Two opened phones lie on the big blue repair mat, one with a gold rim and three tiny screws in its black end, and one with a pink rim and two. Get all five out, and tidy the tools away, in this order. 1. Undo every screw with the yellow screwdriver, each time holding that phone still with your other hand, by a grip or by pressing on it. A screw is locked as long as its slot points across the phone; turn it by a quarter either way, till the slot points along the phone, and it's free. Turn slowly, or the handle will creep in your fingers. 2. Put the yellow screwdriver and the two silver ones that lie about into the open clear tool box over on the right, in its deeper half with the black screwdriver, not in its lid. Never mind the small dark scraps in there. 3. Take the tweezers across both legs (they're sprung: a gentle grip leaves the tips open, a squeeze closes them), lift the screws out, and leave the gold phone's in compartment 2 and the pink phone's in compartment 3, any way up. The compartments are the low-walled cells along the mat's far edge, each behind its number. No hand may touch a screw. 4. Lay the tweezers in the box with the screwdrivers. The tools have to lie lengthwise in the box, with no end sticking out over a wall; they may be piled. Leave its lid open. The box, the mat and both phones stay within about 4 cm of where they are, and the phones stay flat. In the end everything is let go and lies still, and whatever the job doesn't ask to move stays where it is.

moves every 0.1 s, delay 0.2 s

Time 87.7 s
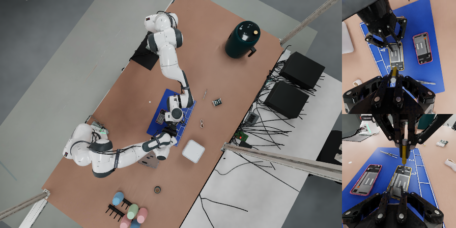C583 R502852265522570568595500469030e403723214 L513834280504600501426502567015e491723391

R499496499 L499484506
R499493499 L499485506
R499487499 L494486508501505500490
R499481499 L488488510501511501490
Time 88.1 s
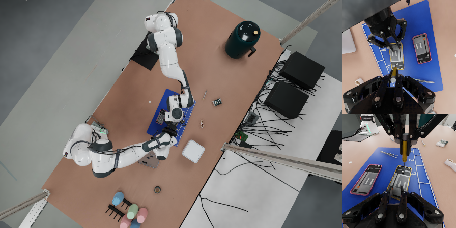C583 R502852265522570568595500469030e403723214 L513831280504600501426502567015e491722391

R498472499 L477487515501521501490
R497464500 L468487520501528502490
R489464503 L458485527501537502490
R479467508500498502500 L452483530501543503490
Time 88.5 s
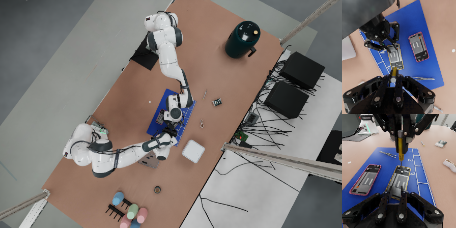C583 R503851264523570567595499469030e403722214 L510829280504600501436502577015e490720393

R461469516501496503500 L450482532500547503490
R446470521501495504500 L450482533500548503490
R432468525501494504500 L451484533499549503490
R422465526501493502500 L452486533499549503490
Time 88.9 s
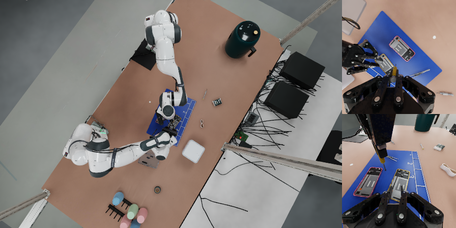C583 R501846266523571567595498470030e400718216 L496826286503600502476498597015e488715397

R423474522500493502500 L461497529498544502490
R427485517500493501500 L470508525498539502490
R445501509499494501500 L484517519498525501490
R463512503500495501500 L494522514498514501490
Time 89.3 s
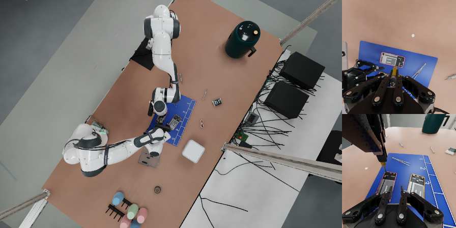C583 R485841275519570569597499474030e393710219 L481824292501600502526498597015e487709402

R479514499500496501500 L499518509498505501490
R489512499501497500500 L500512506498502501490
R493506499 L500508503
R495501500 L499506502
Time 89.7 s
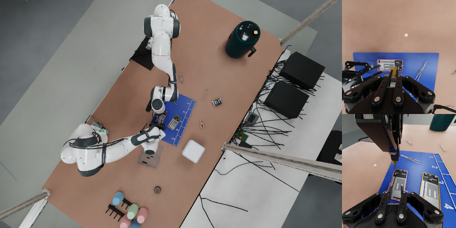C583 R475846277515572568598500479030e391708220 L479829295501600502541498591015e487709402

R497496500 L498505502
R499492500 L498505502
R499491500 L498505502
R499491501 L498505502
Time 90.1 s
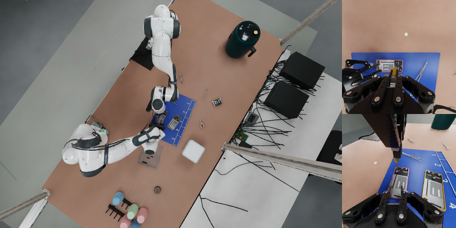C583 R474849276514572568598500480030e393709219 L479831296501600502541498591015e487709402

R498492501 L498504502
R498492501 L498502502
R498492501 L499501502
R498492501 L499501502
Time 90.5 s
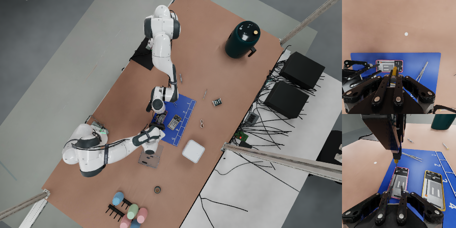C583 R474849276514572568598500480030e393709219 L479832295501600502541498591015e487710401

R498492501 L499501502
R498492501 L499501502
R498492501 L499501502
R497493501 L499501503
R497494501 L499500503
R497496500 L499498503
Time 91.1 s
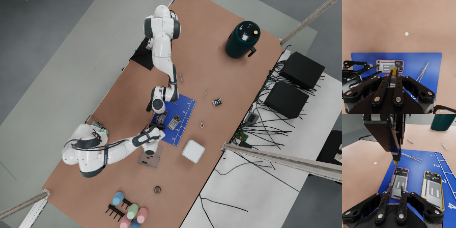C583 R474848276515571569598500480030e392709218 L479833295501600501541499591015e487710401

R497496500 L499497502
R497497500 L499497502
R497497500 L500497502
R497497500 L500497502
R497497500 L500497502
R497497500 L500497502
R497497500 L500497502
R497498500 L500497503
